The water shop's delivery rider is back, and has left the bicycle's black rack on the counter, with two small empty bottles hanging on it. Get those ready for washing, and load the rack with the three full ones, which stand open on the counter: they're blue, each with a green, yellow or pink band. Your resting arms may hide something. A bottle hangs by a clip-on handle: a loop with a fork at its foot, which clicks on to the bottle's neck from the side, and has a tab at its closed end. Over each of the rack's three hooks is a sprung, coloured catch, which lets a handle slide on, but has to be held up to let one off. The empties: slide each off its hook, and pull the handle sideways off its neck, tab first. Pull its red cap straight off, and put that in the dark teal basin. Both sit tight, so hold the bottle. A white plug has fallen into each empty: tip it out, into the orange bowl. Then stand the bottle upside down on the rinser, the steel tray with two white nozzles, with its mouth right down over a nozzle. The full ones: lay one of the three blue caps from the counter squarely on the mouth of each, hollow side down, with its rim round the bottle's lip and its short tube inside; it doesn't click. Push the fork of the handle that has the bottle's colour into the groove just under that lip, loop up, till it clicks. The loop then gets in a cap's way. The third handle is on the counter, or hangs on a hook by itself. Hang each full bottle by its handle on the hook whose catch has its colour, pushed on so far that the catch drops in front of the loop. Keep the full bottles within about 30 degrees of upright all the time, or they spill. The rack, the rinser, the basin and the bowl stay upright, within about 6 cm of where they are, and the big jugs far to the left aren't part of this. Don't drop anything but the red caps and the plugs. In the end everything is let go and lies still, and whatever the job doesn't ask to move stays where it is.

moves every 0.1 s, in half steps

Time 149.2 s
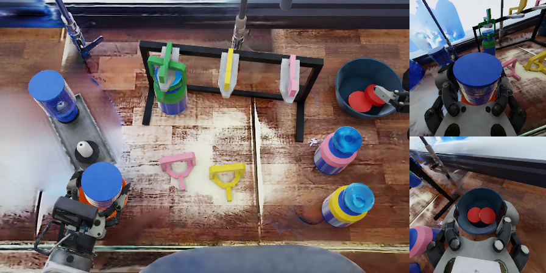C569 R610696364450532580586514548088e624666237 L455687305526502597594521475084e381650203

R502494496
hold
L502498498
L502498498
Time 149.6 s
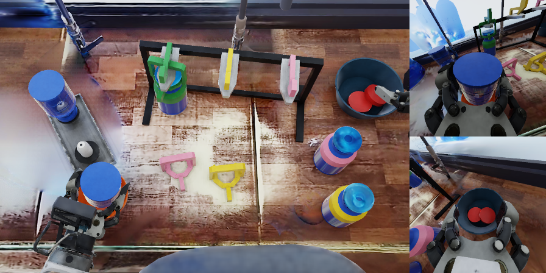C569 R610695364450533580586514548088e625666236 L454688305525502597594521475084e381650202

L502498500
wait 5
R499504478502496500500 L502470504500502498490
R495506454504492500500 L503442508500504496490
R496512434502488500500 L504440524499510492490
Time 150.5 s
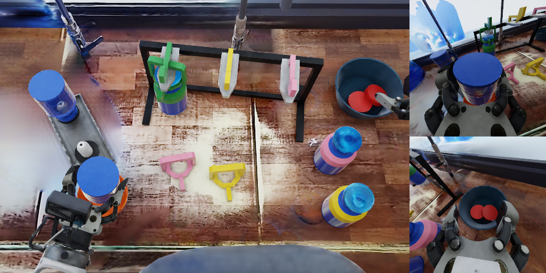C569 R610695360448531579585513551088e626666233 L455682306527502596595519474084e379646203

R495512426502488500500 L504458536497516490490
R497514422504488498500 L499462544497514490490
R498512446502490498500 L496474530500508494490
R498514446500490498500 L490480535500508494490
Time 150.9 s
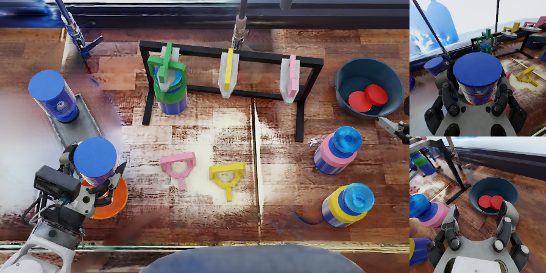C569 R608697346441529575580512559088e632662222 L456675313537502593592511463084e378641206

R494508436502490500500 L487484545495512492490
R495514422502488500500 L480474557497512492490
R496514446500490500500 L485480539500508496490e502512500
R499514448500490498500 L477486542500506496490e504522500
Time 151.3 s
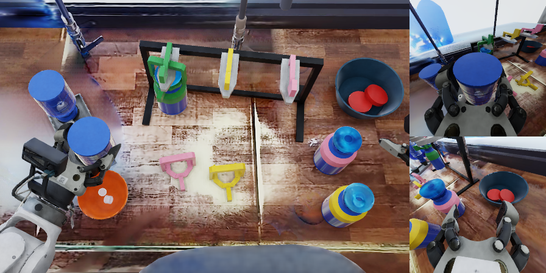C569 R607698334435527571576511564088e636657214 L454672322545502589589506455084e378642207

R494508436504488500500 L471492550497508492490
R495514422502488500500 L458488563497506492490
R496516444500492498500 L471488544
R496516446500490498500 L468498528502502498490
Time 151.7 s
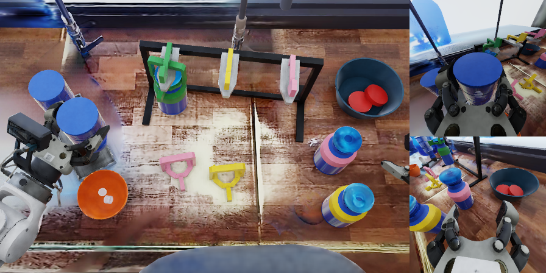C569 R606699322431525568571509570088e639648209 L448670331550501587587502450084e380647209

R494510434502488500500 L465510520500504496490
R495516422500486498500e514424499 L452516525498502496490
R496516444498490498500 L469510518
R498516444498490498500 L474520504
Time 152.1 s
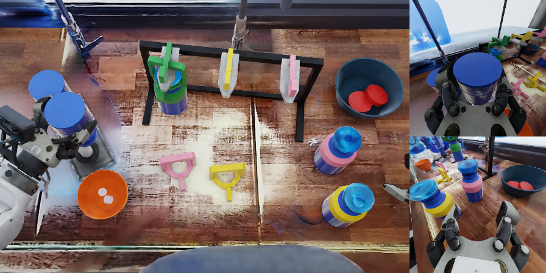C569 R605701312426524563566509574088e641639209 L441672334551501586586500449084e380648209

R494510434504488500500 L479532491
R493518422502486498500 L475546490
R485518425500482498500 L484546493
R482514435502480500500 L494542496
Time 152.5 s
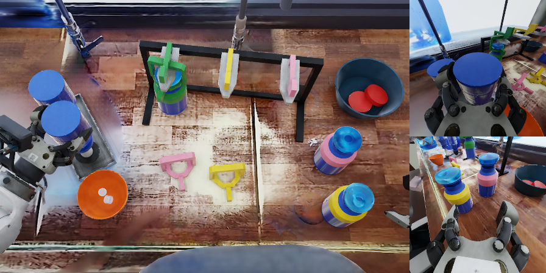C569 R603702299420522556558506581088e641630210 L438679333551500586586500449084e380650209

R483508451504482500500 L500536498
R482506467504484500526 L500532500
R480504477504484502526 L500530500
R481502485504486502517 L500530500
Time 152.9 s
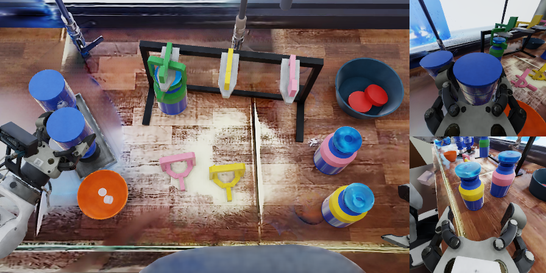C569 R598704290413520545546503589112e641632210 L438686333551501586586500449084e382654209

R484498493504490502500 L500520500e510522495
R488496495504492502500 L500516500
R490498497504492502500 L498514500
R490498501504492502500 L498514500
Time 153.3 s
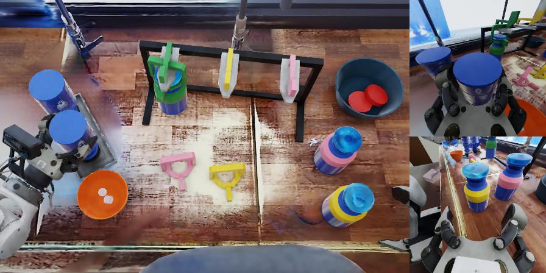C569 R595704289410519539540501592114e641635209 L438689333551501586586500449084e384658208

R488496503504492502500 L500514498
R488496503504494502500 L500512498
R492498503504496502500 L500510500
R496498502 L500506500
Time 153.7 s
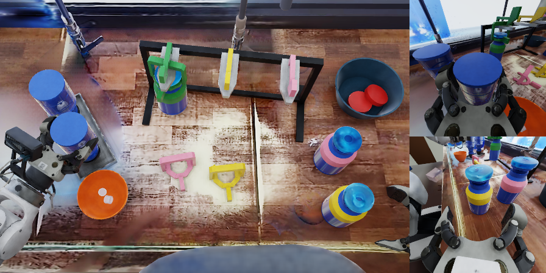C569 R593703289408518535536500593114e641638208 L437691333551501586586500449084e384659208

hold
hold
hold
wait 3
L502502500500500500531
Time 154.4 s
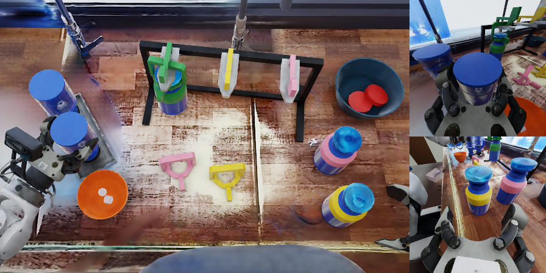C569 R593703289408517535536499593114e641639208 L438691333551500586586500449087e384659208

L502502500500500500531
L500502500500500500524
L500502500500500500507
hold
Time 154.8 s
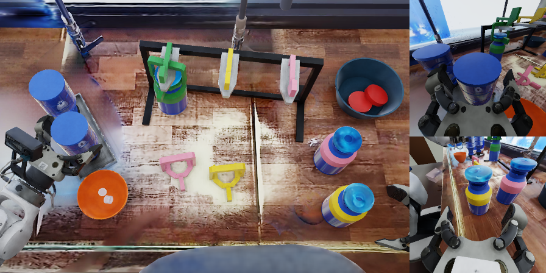C569 R593703289408517535536499593114e641639208 L438691333551500586586500449114e384659208

hold
hold
L495500490
L489498483
L479496461
